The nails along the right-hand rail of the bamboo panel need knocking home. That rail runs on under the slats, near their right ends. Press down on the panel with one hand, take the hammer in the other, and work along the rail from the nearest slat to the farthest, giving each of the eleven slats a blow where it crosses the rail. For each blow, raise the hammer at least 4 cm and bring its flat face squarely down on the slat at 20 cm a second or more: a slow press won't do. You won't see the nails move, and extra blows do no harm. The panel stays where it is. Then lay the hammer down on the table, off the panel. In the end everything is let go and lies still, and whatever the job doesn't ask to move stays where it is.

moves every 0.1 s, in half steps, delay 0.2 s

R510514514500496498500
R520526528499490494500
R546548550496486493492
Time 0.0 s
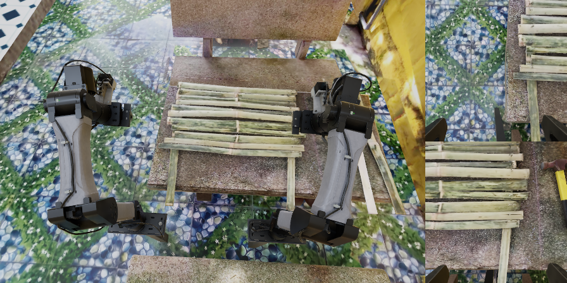C563 R577660348504588547600500492092 L425660356503588548600499494092

R569562569496484491492
R599572582498486492491
R613576589502486493495
R635576585507488494493
R646576580509492496500
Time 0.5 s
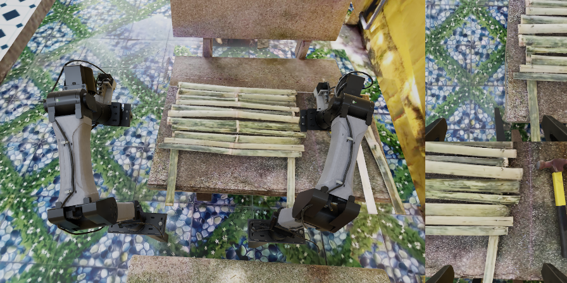C563 R589671356505591541600497496081 L425660356503588548600499494092

R657572574512494497494
R664564570516496496500
R665552572519494493493
R660550571519492493495
R641558578516488492493
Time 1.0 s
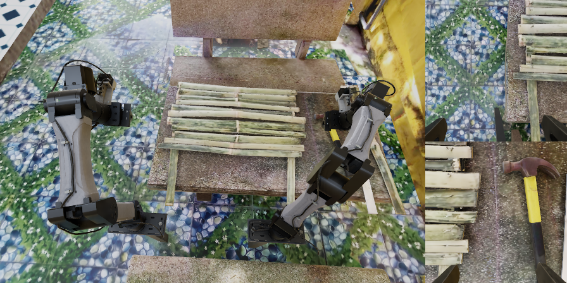C563 R619692367505592538600498493071 L425660356503588548600499494092

R625570580515486492500
R563580577518480498494
R511584578522476505500
R471570565523476511493
R458562560524476514495
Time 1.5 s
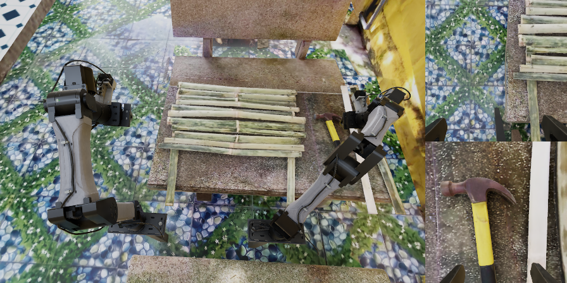C563 R644708380506590544600495497061 L425660356503588548600499494092

R460544547519480512500
R470526536515484509500
R482512525510490506500
R488510519507492504500
R487512514505494505500
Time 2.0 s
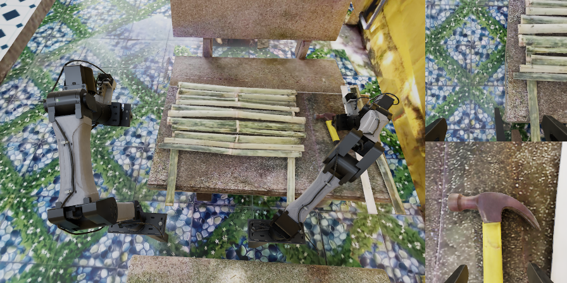C563 R640716386498586551600500504056 L425660356503588548600499494092

R487512514503494505500
R486514512503494505500
R486514510503494505500
R486514510503494505500
R486514510501494506500
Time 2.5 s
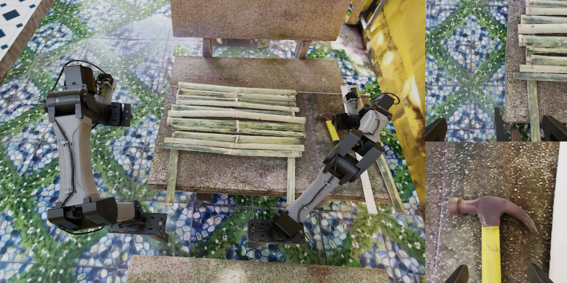C563 R640716387498585553600499505056 L425660356503588548600499494092

R485514508502494508500
R485514508502494508500
R485514508501494506500
R485514508501494506500
R485514508501494506500
R480534509501494506500
R476554510503494505500
R474574511504494507500
R477576514503494505500
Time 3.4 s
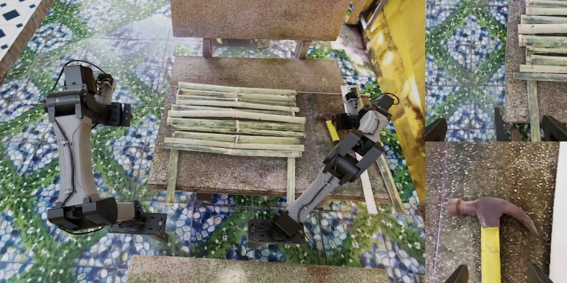C563 R640717387498585553600499505056 L425660356503588548600499494092

R486568518507494502500
R490566519507494502500
R489564515505494505500
R489558515505494505500
R487552514505496505500
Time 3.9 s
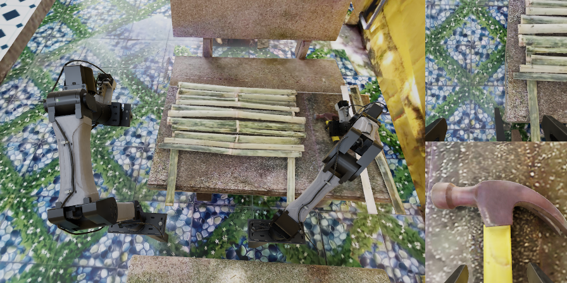C563 R638730387497585553600500506056 L425660356503588548600499494092

R486550510503496505500
R483550504500496506500
R481550499496496507500
R480542495494496508460
R480532493494496510460
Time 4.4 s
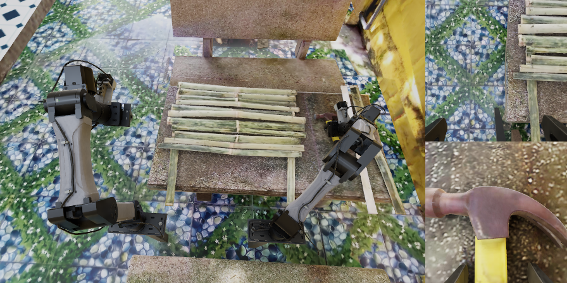C563 R639732389498582557600498506056 L425660356503588548600499494092

R480532493492498508462
R485532491491498506475
R494516500496498501475
R502500508501498498475
R502502508
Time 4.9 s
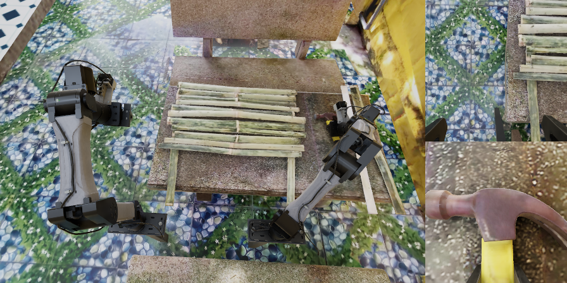C563 R638732389497582558600499507026 L425660356503588548600499494092

R500502506
R500502506
R500502506
R500502506
R500502508
R501502506
R501502506
R501502506
R501502506
R501502506
R501502506
R500502506
R501476506
R501452506
R501408506 L519514503499500496484
R501368506 L540526504497498495484
R501318510506498499490 L570548509494498491476
R502280518514498497490 L589558510495494489484
R487270505517488485490 L603566515497488486476
R468280488518480475490 L610566519498484484484
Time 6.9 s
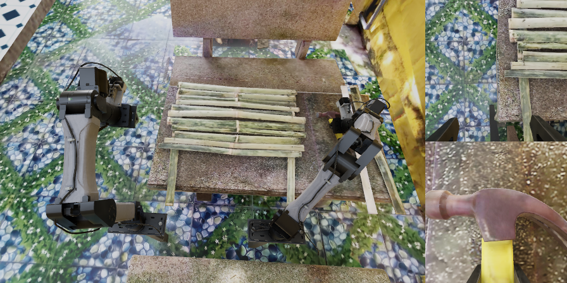C563 R639723388497586551600500506026 L434666357508590543599495491066

R441330455516466459490 L614566525500480484476
R427354438519454444490 L615568531498478484484
R426366436529446429490 L618578534497478486476
R443366455543442419490 L619586538493478487484
R463366474556440413490 L620588535493478487476
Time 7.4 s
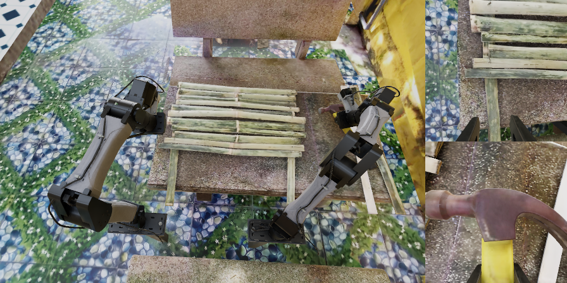C563 R632706381500587549597488522026 L459681358516592536599486493027

R473364482564440411490 L620584535493478487484
R474364486572438411490 L618580534495480489500
R468360488577436414490 L613578531494480491500
R467358486585436419490 L604572529496482493500
R467352486589434420490 L601560530496482493500
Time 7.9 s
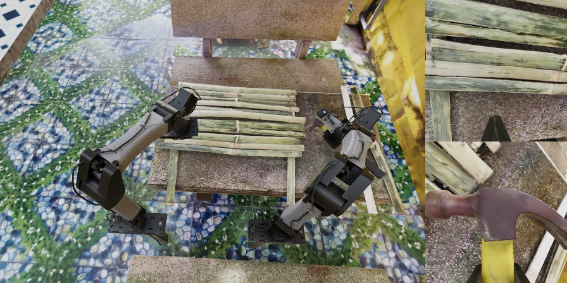C563 R618704366509578561572452550026 L484700362519594528598480500000

R461350485594432423490 L589550533502486491500
R452350483596430424490 L579548534504488491500
R445350479597428428490 L552554526505490495500
R438354475598428430490 L535560522503492497500
R439380478591434436490 L521556517505494497500
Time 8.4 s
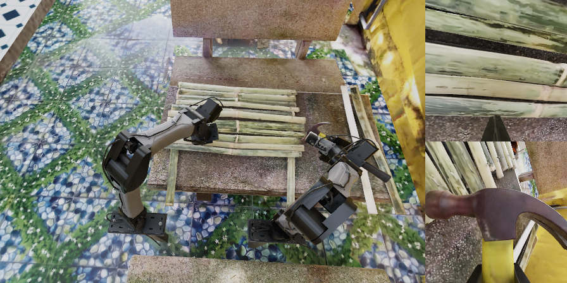C563 R611700356505552585538420547026 L501715364520595523597477508000

R439412480582440440490 L509558510504496499500
R451440488564452451490 L500558502
R466464494548464461490 L500552502
R481456497537476466490 L500536502
R486442495531482469490 L498526500
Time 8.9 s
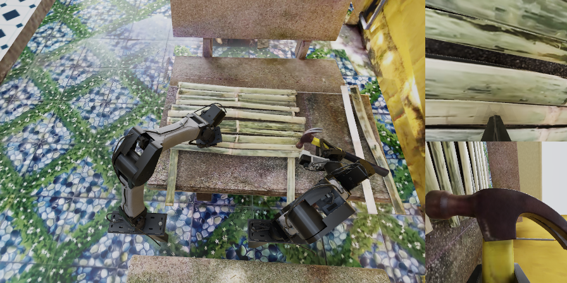C563 R604698353489521597512403523026 L504725366522594525596475510000

R488432495528484472490 L498524500
R488436495523486478490 L498524500
R488444493520486482490 L498524500
R488448493518488483490 L498524500
R490448492518488483490 L498524500
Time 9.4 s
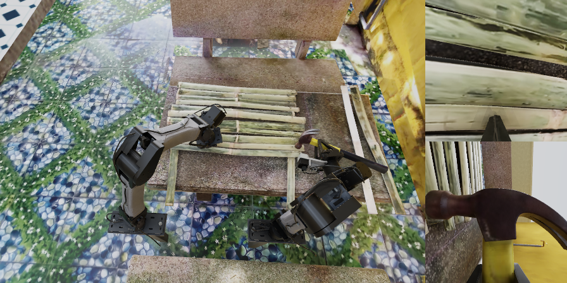C563 R603699353486516598505401516026 L504725366522594525596474510000

R490448492518488483490 L498524500
R490448492519488485490 L498524500
R490448492519488485490 L498524500
R490448494517488485490 L498524500
R490452492517490485490 L498524500
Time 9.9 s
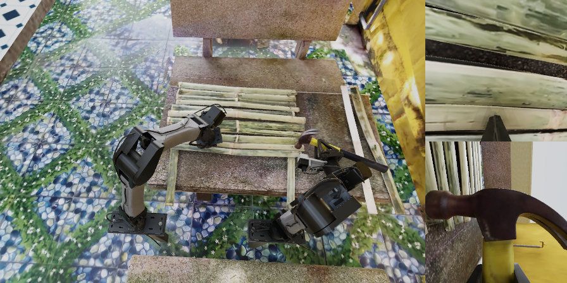C563 R603698353485515598504401516026 L504725366522594525596474510000

R490452492515490486490 L498524500
R490452492515490486490 L498524500
R492452492515490488490 L498524500
R490452492515490488490 L498524500
R490452492515490488490 L498524500
R490452492515490488490 L498524500
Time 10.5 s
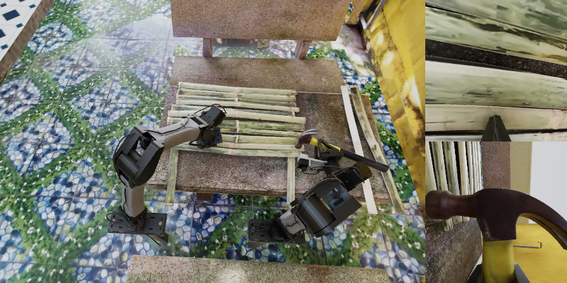C563 R603698353485515598503401515026 L504725366522594525596474510000

R490452492515490488490 L498524500
R490452492515490488490 L498524500
R490454494515490488490 L498524500
R491460496514492490490 L498524500
R493472498509494494490 L498524500
R498484499 L498524500
R498488499 L498524500
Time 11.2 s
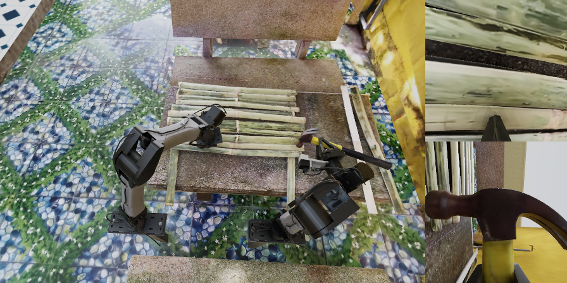C563 R602694353482510598498400510026 L504725366522594525596474510000

R500490500 L498524500
R500490500 L498524500
R500490500 L498524500
R500490500 L498524500
R500490500 L498524500
R500490500 L498524500
R500490500 L498524500
R500494500 L498524500
R502496500 L498524500
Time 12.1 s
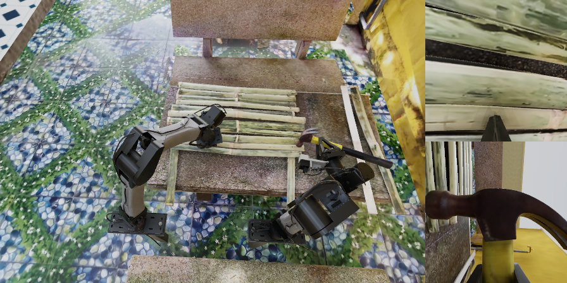C563 R602693353481509598498400509026 L504725366522594525596474510000

L498524500
L498524500
R501480496 L498524500
R498462490500498500490 L498524500
R500534494 L498524500
R506616500 L498524500
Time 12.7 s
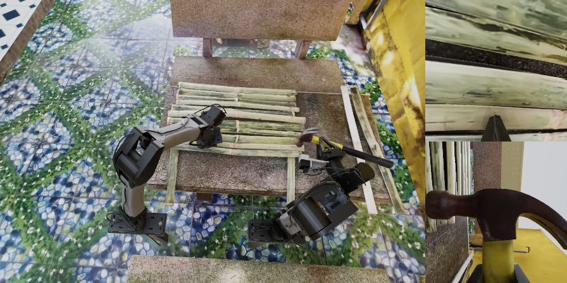C563 R602691352482508598497400508026 L504725366522594525596474510000

R500686500494500508490 L498524500
R485710489495504505490 L498524500
R489500499503502489490 L498524500
R502312516505502480490 L496528499
R515380550494510493490 L493526496498498507500
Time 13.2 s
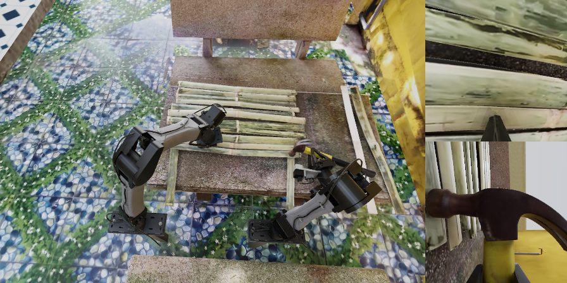C563 R601712351477507597503400508026 L505725367523594526596473510000

R518500580494504500490 L492526494498498507500
R512678565477506531490 L492526494498498507500
R505768530469514541490 L492526494498498507500
R507548511484518517490 L492526494498498507500
R511312520502510491490 L491528496498498509500
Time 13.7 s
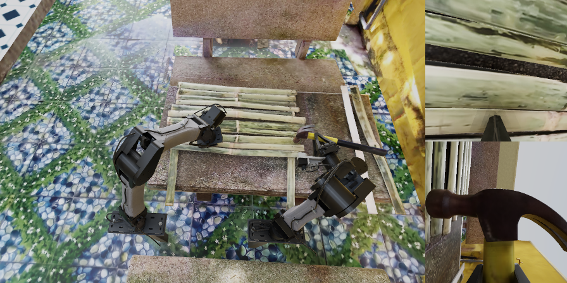C563 R601697360472503596489401500026 L505725367524593526596473509000

R518378547495512495490 L488528493496498509500
R523498573495508497490 L488526493498500509500
R517684560479508522490 L488526493498500509500
R507780527466514537490 L488526493498498509500
R506558509480516519490 L488524493498498509500
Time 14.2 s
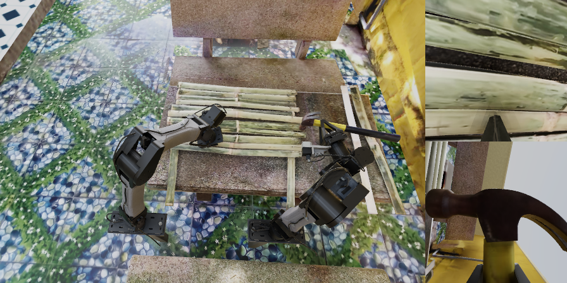C563 R602688367472500596484401495026 L506725367524593527596472510000

R512308522502510491490 L488526493498498509500
R516380556497510495490 L487526491496500509500
R524498587498508492490 L487526491496500507500
R515680568485508512490 L487526491496500507500
R505782530468514529490 L487526491496500507500
